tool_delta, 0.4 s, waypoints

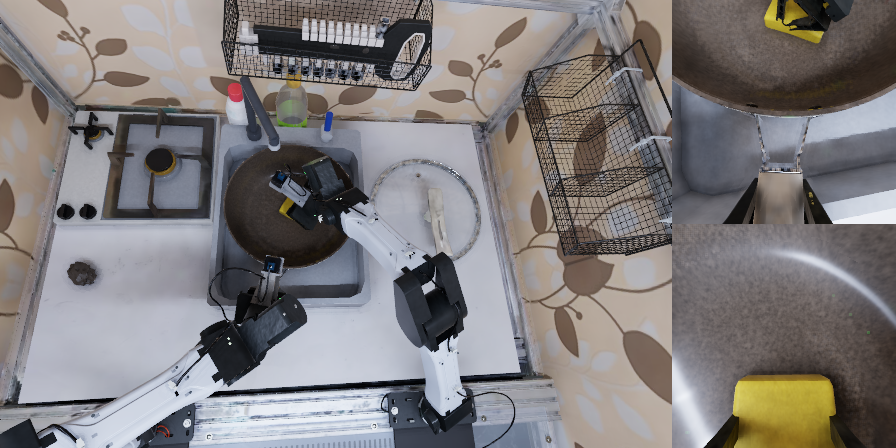R -3 830 333, -46 84 29, 48 -4 88, 52. L -47 760 109, 10 79 60, 99 1 -17, 28. Camera 862, 11 94 33, 99 -12 0

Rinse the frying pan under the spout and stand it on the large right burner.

R494465497506498500489 L500500500500500500472
